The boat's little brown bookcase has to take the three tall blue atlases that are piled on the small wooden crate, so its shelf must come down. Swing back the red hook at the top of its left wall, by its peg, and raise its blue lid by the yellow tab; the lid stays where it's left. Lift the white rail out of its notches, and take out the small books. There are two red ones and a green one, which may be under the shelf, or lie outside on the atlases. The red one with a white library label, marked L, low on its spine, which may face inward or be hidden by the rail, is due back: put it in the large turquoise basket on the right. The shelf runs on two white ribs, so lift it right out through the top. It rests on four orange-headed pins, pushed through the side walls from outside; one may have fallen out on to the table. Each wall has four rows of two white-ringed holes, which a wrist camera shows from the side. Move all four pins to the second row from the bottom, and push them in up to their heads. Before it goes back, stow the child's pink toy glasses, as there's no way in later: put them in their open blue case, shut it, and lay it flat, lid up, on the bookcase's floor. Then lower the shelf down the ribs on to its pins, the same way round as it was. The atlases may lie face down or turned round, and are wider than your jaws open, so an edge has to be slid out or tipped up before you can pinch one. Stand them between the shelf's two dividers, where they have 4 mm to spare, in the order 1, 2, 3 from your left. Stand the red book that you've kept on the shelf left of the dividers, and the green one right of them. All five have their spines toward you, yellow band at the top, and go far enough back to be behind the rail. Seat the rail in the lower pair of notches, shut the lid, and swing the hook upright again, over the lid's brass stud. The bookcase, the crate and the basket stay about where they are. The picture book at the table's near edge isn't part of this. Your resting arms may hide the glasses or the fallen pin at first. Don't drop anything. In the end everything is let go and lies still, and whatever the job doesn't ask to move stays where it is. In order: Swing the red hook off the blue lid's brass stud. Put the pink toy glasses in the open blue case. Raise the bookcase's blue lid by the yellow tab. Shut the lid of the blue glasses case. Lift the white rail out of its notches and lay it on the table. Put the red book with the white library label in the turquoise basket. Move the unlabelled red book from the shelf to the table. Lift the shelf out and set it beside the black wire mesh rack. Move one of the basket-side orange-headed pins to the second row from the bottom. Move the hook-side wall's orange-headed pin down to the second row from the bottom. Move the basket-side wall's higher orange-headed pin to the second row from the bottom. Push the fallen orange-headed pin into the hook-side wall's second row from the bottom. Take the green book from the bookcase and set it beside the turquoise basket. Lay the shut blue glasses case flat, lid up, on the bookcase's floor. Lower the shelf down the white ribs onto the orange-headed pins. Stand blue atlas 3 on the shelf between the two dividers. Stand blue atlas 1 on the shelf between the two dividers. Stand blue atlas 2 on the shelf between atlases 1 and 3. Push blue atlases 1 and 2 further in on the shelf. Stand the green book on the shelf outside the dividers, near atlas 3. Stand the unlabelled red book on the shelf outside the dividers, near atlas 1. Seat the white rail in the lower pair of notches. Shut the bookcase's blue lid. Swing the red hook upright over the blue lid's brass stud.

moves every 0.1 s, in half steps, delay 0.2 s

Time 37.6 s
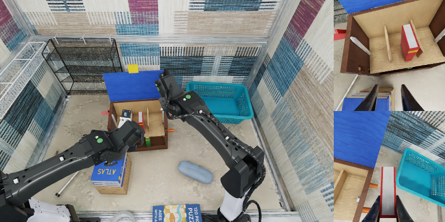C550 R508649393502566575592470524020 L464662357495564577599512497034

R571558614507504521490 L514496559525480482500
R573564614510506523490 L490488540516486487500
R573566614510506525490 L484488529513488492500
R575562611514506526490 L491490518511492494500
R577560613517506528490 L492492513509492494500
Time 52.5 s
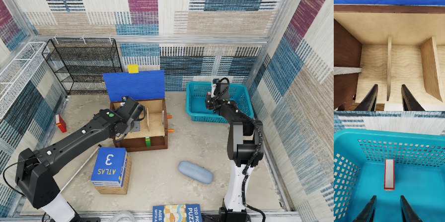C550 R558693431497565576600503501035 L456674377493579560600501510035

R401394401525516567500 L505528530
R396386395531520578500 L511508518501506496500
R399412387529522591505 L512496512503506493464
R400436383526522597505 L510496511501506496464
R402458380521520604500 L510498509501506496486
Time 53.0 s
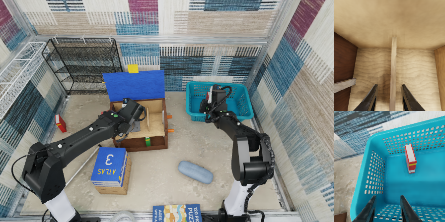C550 R539681408481553583590544493039 L455680382492579560599502511010

R403462380520518610500 L503500506500504498494
R408462381519516614500 L503500506500504498494
R412460381517514619500 L503500506500504498494
R415466388511510616500 L500476500498504500494
R424472395504506613500 L495454495494504501494
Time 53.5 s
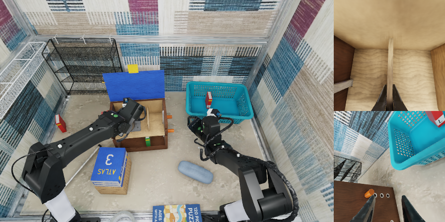C550 R522682383463535586551585488040 L455680382492579560599501511006

R437488425499506591500 L495426493492504503494
R445502450494504574500 L495406493492504503494
R465500494497506543500 L492394491
R483496517502506522500 L492394489
R497480521506506511500 L492398487
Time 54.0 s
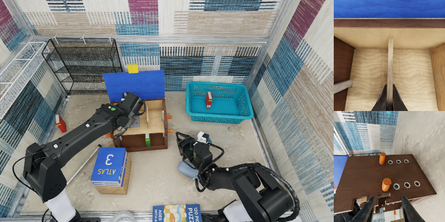C550 R507687368450520584506598480040 L455668382492581559599503510006

R499474516509506507500 L493400485
R503480506507504505500 L506404477496506501494
R504488501505504503500 L519408467500512498494
R504492499 L489424457497530494494
R504492499 L462438452494548491494
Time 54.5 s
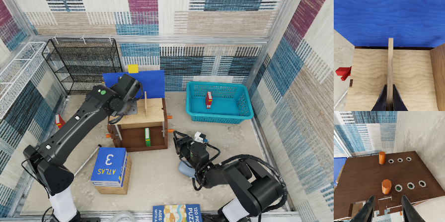C550 R505686371450517585502598481040 L455648381493580559600502509006

R504494499 L412450447492560489494
R504496497 L372440450500564486494
L357438456508550485494
R502502498 L365442467514536484494
R501502496 L370454489520506485494
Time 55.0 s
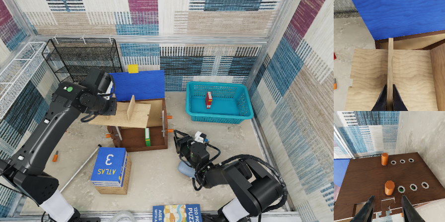C550 R506684371451515586500598483040 L432643373506586551599499489006

R501502496 L363464504524478484494
R501504496 L356466525536446484494
L350456547550424486494
L358452574567420491494
L360448596579422499494
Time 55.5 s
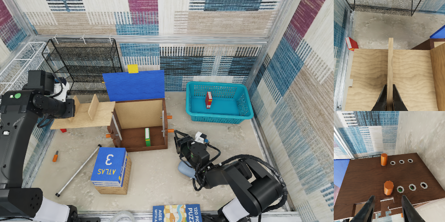C550 R506685371452516586501598482040 L395645372493582556598494521006

L381478613579448511494
L401500626575472524494
L443540625554496520494
L476562627534512511494
L512560638521530503494
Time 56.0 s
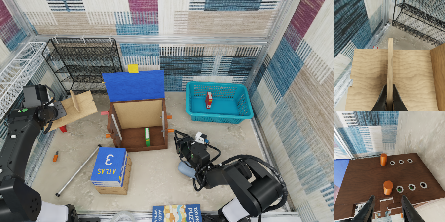C550 R506685371452516586501598482040 L377664385471570565589494546006

L539556640510546496494
L558554632507562505494
L564548631510574513494
L565552623510568513494
L562560620506558511494
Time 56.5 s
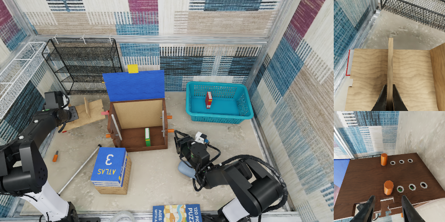C550 R506685371452516586501598482040 L380690401484578561596497528006

L544550606510542509494
L528538595513530506494
L517524564516520501494
L513516544516514497494
L511502529514510500494
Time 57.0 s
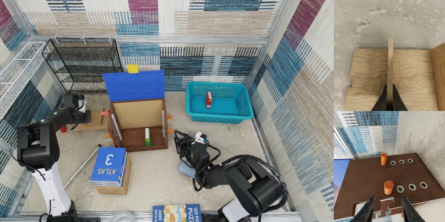C550 R506685371452516586501598482040 L387711414496583556600501506006

L509500521510508498494
L511498516508508499494
L509498517508508499494
L509498517508508499494
L508498515506508499494
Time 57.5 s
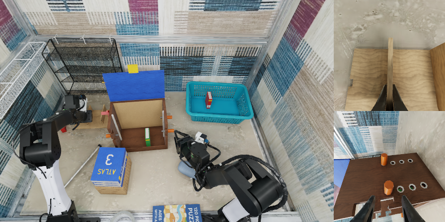C550 R506685371452516586501598482040 L387711415496581558600501505006

L508498513506506499494
L508496509504506499494
L505496507
L503496504
L503496504
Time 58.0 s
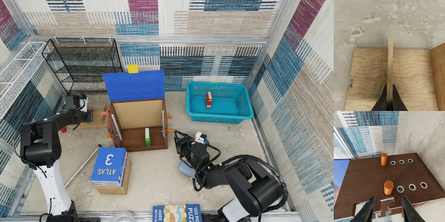C550 R506685371452516586501598482040 L387711416497580560600501503006

L502496502
L502496502
L502496502
L502496502
L502496502
L500496502
L500496502
hold
hold
L500496502
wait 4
